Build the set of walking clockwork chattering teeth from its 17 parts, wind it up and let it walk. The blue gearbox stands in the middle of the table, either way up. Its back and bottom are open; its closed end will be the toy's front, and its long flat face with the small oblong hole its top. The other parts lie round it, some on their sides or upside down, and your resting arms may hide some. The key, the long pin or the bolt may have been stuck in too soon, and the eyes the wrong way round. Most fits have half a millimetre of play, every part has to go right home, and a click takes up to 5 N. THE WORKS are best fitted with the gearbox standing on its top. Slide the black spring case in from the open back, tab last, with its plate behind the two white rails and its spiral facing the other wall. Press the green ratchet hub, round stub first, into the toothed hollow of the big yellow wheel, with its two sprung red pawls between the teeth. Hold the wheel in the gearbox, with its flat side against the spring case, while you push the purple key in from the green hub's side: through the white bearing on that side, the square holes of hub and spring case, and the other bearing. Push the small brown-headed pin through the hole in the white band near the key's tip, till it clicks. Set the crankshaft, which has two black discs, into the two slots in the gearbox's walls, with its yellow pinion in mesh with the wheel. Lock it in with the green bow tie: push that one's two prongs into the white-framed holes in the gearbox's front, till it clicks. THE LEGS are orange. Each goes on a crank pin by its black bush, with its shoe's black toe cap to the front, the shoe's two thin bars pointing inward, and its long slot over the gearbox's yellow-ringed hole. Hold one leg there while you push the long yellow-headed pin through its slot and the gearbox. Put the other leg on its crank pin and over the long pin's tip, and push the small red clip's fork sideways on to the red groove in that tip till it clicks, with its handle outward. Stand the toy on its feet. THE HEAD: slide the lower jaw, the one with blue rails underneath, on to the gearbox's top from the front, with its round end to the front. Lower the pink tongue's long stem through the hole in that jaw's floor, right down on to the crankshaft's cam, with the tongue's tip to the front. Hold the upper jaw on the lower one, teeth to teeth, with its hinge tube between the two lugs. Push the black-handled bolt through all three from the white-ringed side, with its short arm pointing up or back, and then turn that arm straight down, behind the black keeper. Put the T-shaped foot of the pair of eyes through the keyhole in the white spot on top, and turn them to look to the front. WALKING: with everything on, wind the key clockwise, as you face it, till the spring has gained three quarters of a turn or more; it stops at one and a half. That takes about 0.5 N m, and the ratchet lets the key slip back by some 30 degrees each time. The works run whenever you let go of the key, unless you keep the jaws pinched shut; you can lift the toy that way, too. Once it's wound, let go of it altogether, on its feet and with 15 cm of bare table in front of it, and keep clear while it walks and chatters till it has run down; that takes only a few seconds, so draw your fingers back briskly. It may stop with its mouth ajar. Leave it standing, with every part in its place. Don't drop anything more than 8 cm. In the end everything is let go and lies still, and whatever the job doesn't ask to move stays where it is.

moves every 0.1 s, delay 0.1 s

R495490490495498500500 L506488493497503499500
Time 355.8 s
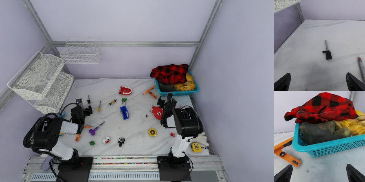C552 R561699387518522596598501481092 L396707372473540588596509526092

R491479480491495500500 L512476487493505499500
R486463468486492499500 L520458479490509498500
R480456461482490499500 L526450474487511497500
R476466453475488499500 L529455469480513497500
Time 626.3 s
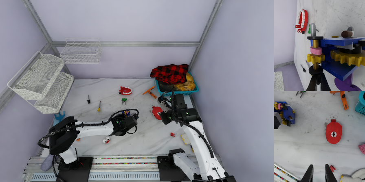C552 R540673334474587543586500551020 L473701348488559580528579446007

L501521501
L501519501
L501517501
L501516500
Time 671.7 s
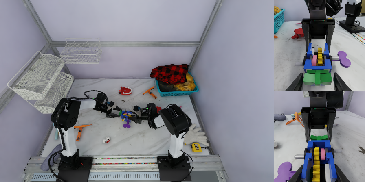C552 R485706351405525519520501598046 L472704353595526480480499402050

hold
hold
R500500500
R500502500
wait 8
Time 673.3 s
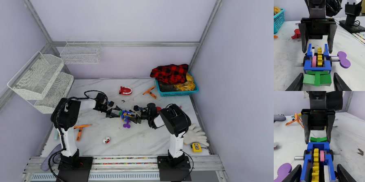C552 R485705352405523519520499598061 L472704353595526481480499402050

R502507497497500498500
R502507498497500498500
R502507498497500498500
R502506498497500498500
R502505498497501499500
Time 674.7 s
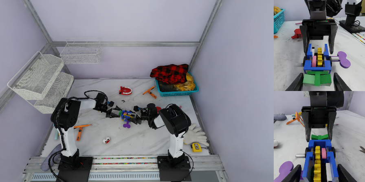C552 R485707351405525519520502598061 L472704353595526481480499402050

hold
hold
hold
hold
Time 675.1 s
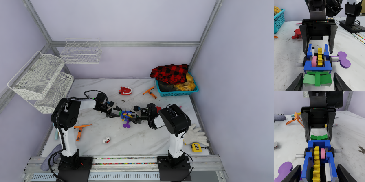C552 R485706351405525519520501598061 L472704353595526481480499402050

hold
hold
R510498498 L490497501500500500526
R520496496 L480495503500500500526
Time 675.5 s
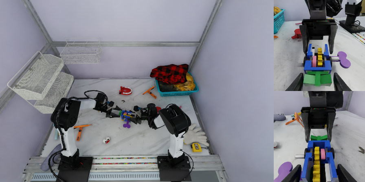C552 R485706351405525519520501598061 L472704353595526480480500402055

R529492495 L476486503500500500514
R532488494 L475482501
R521489493501497500500 L485476494497501500500
R509494492500495500500 L494470490496502500500
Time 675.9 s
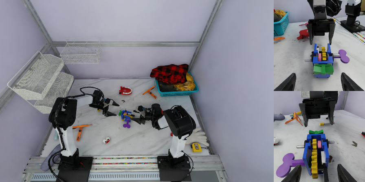C552 R494705351406525523524501597061 L466698357595527483481503402075

R502499492499495499500 L500484489496502500500
R501500494499496500500 L502499491498502499500
R501498496500497500500 L502521493497502499500
R501497497 L501533494497501500500
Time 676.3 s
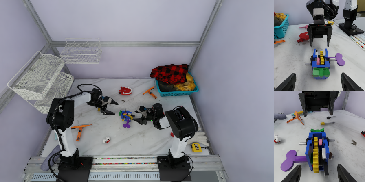C552 R495705350406525521522501598061 L465692356594527482480503402075

R500497497 L501540494496501500500
R500496499 L501538494495501500500
R500497500 L501534495496501500500
L501530495497501499500
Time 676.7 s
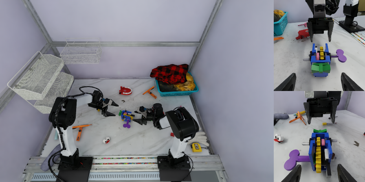C552 R495704348405525519519501598061 L465699356594527481480502402075

R500499502 L501528493497501500500
R500499502 L501528493496501500500
R500499502 L501526492496501500500
R500499502 L501526493496501500500
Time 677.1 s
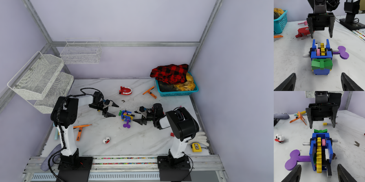C552 R495704348405525518519501598061 L465703357594527481480503402075

R500499502 L501526492496501500500
R500499502 L501525491496501500500
R500499502 L501522491495501500500
L501519491495501500500
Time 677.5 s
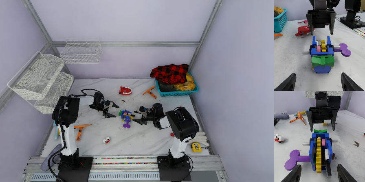C552 R495704348405525518519501598061 L465706357595527482480504402075

L501518491495501500500
L501517491495501500500
L501516491495501500500
L501516490495501500500
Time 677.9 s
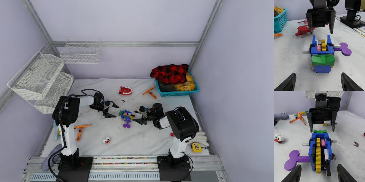C552 R495704349405525518519501598061 L465706357594527481480504402075

L500514491495501500500
L500508495
L500501499
hold
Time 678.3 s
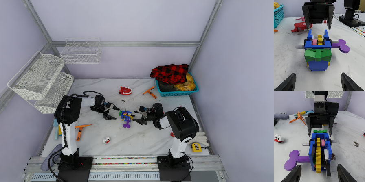C552 R495704349405525518519501598061 L465711355594527480479500402075

L500497500
L500498500
L500497500
L500498500
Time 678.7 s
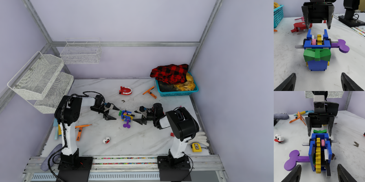C552 R495704349405525518519501598061 L465711354594527479479500402075

L500498501
L500498501
L501498501
L501498501
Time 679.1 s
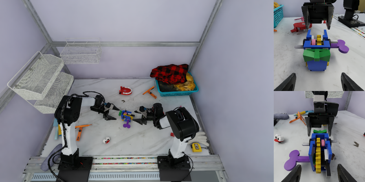C552 R495704349405525518519501598061 L465711354594527479479499402075

hold
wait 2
L507500500502500500500
L515501499
L521503497
